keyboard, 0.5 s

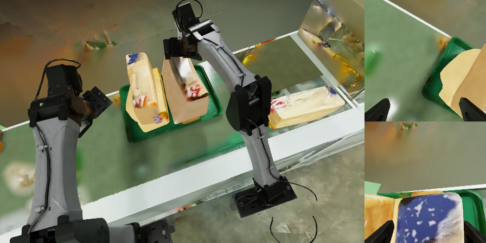R -71 578 588, -37 77 52, 93 29 25, 91. L -340 527 306, -29 85 45, 68 -14 72, 92. Camera 770, -8 90 44, 100 9 0

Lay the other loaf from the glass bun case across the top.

R> d21 r45 w1 i4 e3 j2 L> a1
